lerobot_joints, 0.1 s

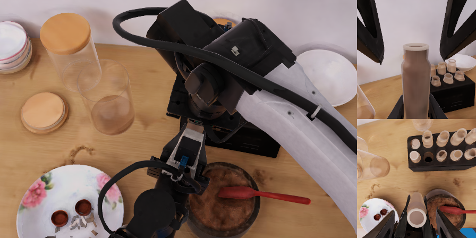R joints 32 107 114 -80 11 54, 357 -38 236, 34 0 -94, -36 -92 -13, 54. L joints -42 101 27 74 -13 8, 353 -28 166, 88 -47 1, -46 -88 -13, 29. Camera 41 42 799, 48 -7 -88, -14 -99 0
{"right_j1.pos": 32.4, "right_j2.pos": 107.4, "right_j3.pos": 114.3, "right_j4.pos": -80.5, "right_j5.pos": 11.0, "right_j6.pos": 53.9, "right_grip.pos": 59, "left_j1.pos": -41.5, "left_j2.pos": 101.0, "left_j3.pos": 27.3, "left_j4.pos": 73.8, "left_j5.pos": -13.2, "left_j6.pos": 7.7, "left_grip.pos": 32}

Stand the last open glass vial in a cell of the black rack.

{"right_j1.pos": 32.4, "right_j2.pos": 107.4, "right_j3.pos": 114.3, "right_j4.pos": -80.5, "right_j5.pos": 11.0, "right_j6.pos": 53.9, "right_grip.pos": 15, "left_j1.pos": -41.5, "left_j2.pos": 101.0, "left_j3.pos": 27.3, "left_j4.pos": 73.8, "left_j5.pos": -13.2, "left_j6.pos": 7.7, "left_grip.pos": 15}
